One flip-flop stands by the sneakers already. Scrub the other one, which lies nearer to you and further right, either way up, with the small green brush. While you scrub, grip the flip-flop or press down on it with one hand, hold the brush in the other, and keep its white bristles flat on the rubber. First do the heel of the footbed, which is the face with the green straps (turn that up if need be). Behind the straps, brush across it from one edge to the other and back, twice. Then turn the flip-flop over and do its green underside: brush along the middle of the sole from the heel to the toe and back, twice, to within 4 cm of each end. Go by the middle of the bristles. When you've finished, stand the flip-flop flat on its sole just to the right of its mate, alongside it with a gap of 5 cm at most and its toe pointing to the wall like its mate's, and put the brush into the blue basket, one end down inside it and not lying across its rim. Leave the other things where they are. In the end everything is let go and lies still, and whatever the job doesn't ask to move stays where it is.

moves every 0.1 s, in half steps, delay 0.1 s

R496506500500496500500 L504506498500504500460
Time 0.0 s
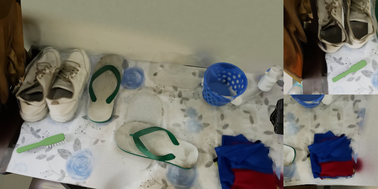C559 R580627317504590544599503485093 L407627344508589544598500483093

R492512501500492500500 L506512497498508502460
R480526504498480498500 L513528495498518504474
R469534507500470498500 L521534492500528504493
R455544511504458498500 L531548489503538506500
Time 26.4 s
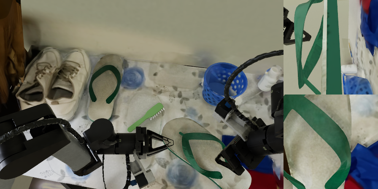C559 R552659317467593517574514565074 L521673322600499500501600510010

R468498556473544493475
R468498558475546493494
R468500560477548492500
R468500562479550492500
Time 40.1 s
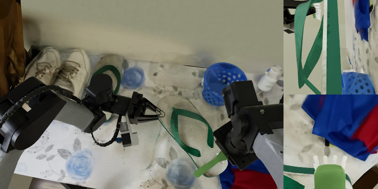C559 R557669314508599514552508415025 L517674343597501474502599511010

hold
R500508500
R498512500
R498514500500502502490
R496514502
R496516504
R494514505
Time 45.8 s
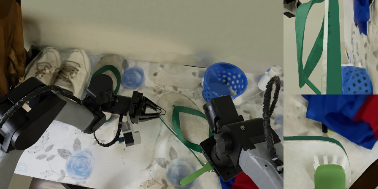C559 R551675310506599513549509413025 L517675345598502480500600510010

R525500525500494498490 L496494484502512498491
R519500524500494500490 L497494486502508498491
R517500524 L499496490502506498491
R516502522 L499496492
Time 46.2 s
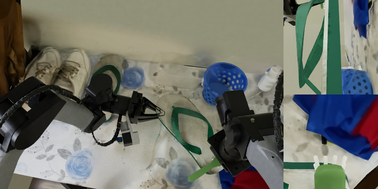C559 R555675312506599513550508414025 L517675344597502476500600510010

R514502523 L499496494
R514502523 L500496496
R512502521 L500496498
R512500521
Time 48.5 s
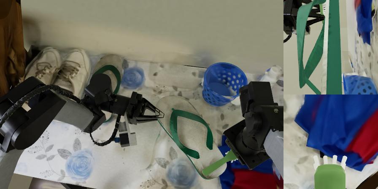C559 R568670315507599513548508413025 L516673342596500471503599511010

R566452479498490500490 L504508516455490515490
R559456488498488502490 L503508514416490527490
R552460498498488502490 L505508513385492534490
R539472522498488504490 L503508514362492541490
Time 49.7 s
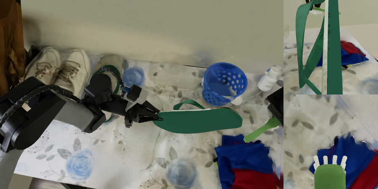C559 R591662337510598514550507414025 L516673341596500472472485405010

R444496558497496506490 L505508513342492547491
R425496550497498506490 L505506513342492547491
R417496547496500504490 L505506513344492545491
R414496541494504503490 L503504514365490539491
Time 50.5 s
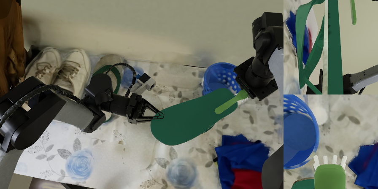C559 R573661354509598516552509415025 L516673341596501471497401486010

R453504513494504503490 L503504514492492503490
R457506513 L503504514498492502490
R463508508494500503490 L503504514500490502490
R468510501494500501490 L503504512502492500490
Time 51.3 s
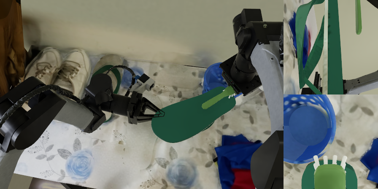C559 R566662358510598515551508415025 L516673343597502475499400491010

R472514501
R476512499
R480510498
R484508498
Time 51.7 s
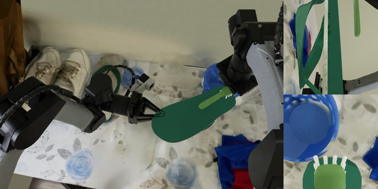C559 R565663358510598515551508414025 L516673343597502475499401490010

R486508498
R484510498
R484510498
R486508498
R490504497
R496500496
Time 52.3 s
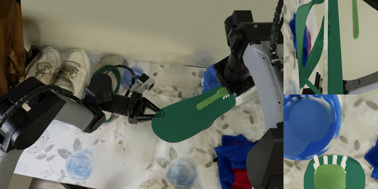C559 R563664358510599514551507414025 L516673343597502475499401490010

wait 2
R500502496500502502490
R501506492
R503508490
R504512483498504502490
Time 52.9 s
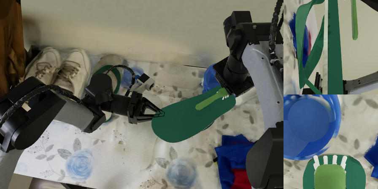C559 R563665357510599512551506414025 L516673343597502475499401490010

R504504485
R505498489504504504490
R505496493506504503490
R506492497508502503490
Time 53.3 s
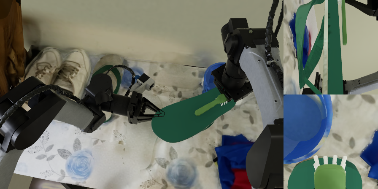C559 R563669355510599508550502413025 L516674343597502475499400490010

R504494498508502503490
R504496498508502503490
R504500498508502503490 L500496500
R500500500500500500490 L500494500
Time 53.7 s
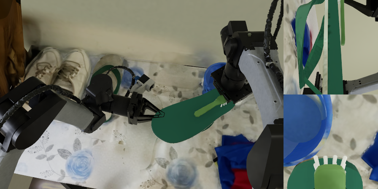C559 R563671355510599509550503413025 L516675343597502475500400491010

R500500500 L500492500
L500490500
L500492500
L502492500
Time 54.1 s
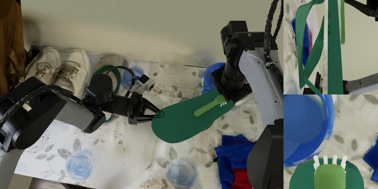C559 R563671356510599510550504413025 L516674343597502475500400491010

L500492500
R478502482502500500490 L500494500
R454502465504502502490 L500494500
R430500447 L500494500
R431492453505500506490 L500490502508498495491
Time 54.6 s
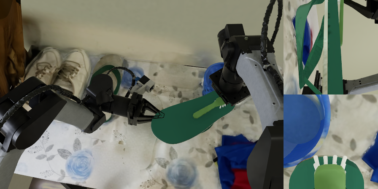C559 R560672352512599511549503413025 L516675342596503474501400494009

R427492456505500506490 L502488504508498495491
R427500458505502506490 L502490504508498497491
R418502450503502506490 L500492504506498497491
R431502457 L500492504
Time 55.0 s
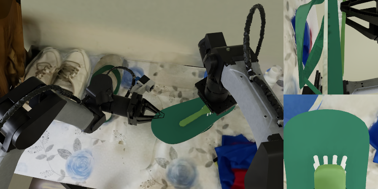C559 R551671348513598513549505413025 L516675342597502474500400492009

R429506455499500506490 L500492504
R429508453499502506490 L502492502
R418508444499502506490 L502494502
R426508450497500506490 L500494502
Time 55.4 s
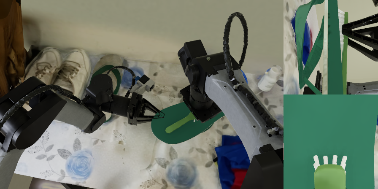C559 R541671343513598514550506413025 L516675342597502474500400490009

R428510447497502506490 L500494504
R430510447497504506490 L500494502
R419512438495502507490 L502494500
R430512445495500507490 L500494502
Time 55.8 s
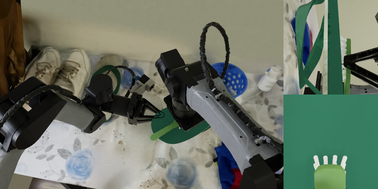C559 R530672338513598516550507413025 L516675342597502474499401490009

R432514443493502507490 L500494502
R431514439493504507490 L500496502
R418514432491502507490 L502496500
R431514439491500507490 L500496502
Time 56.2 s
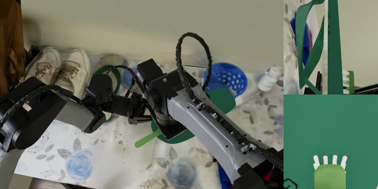C559 R519672333513598517550509414025 L516674342597502474499401489010

R452514451490502505490
R472516463490504505490 L500502500494500503491
R511512489490504503490 L500504496494502505491
R543512509490502501490 L499506494494502505491
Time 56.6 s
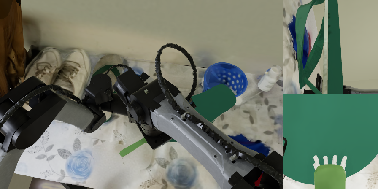C559 R511672328510598517550510414025 L516673343597501476498401488010

R567510527490500501490 L498508496494502505491
R569508527492500499490 L497506494496504502491
R580504532496498496490 L497502486498508502491
R586500537497498494490 L496500482500510500491
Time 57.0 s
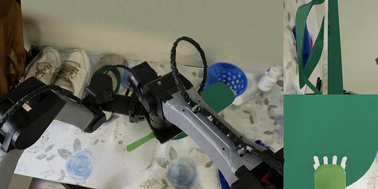C559 R517673331507599513548509413025 L517674345598502480500401490010

R599498544499498492490 L496498484500510500491
R589496539501498492490 L494496485502510498491
R586498537501496492490 L495496487502508498491
R584498537499494492490 L497496490
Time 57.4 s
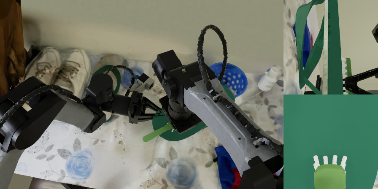C559 R529672337506599512547508412025 L517674343597502476500400491010

R591496547499494492490 L500496496
R579500540499496494490
R576502538499494494490
R578504536499494494490
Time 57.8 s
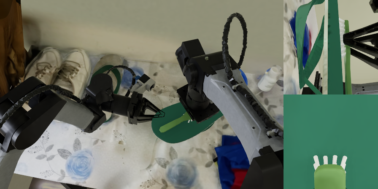C559 R540671344508599513547508412025 L516674342597502474500400491010

R587502543500494496490
R576502536500496496490
R576504536498494496490
R576504536498494496490 L500502504
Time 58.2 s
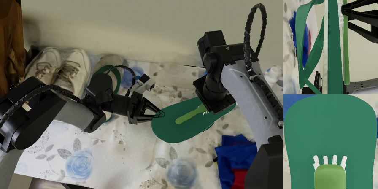C559 R550670349508599513547508412025 L516674342597502474499400491010

R585502543498494496490 L500502504
R574502534
R567504527
R559506522498494498490
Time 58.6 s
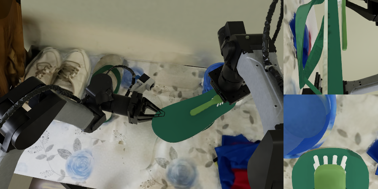C559 R562669356509599513547507412025 L516674343597502475499400491009

R518508498
R481510476
R449514455
R447504457
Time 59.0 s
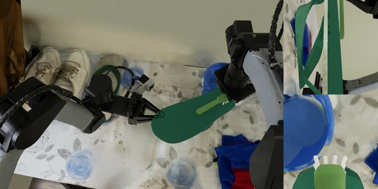C559 R564671356510599512548506413025 L516675342597502474500400492009

R427498456 L503492510
R419500454 L505492510504496498491
R412504447 L505492510
R425504454 L505492510
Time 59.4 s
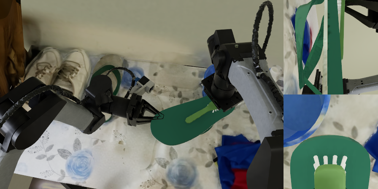C559 R553672349512598513550506414025 L516675341596502473500400492009

R427506454499502506490 L503492510
R426508452499504506490 L505492510
R415508443499502506490 L505492508
R424508446497500506490 L505492508
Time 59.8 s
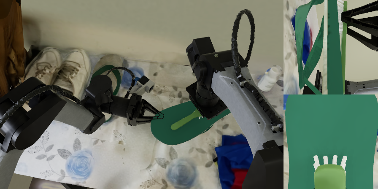C559 R543672344513598515549507413025 L516675342597502474500400491010

R422512444495500507490 L503494506
R424514444493502507490 L502496504
R413518435493502507490
R423518438491500509490
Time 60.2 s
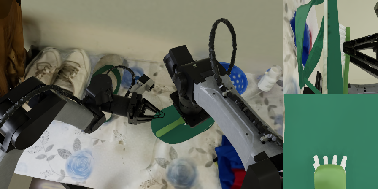C559 R534671340514598517550508414025 L516674342597502475499401490010

R423518436491502509490
R421518434489502509490
R412518427489502507490
R423518434489500507490
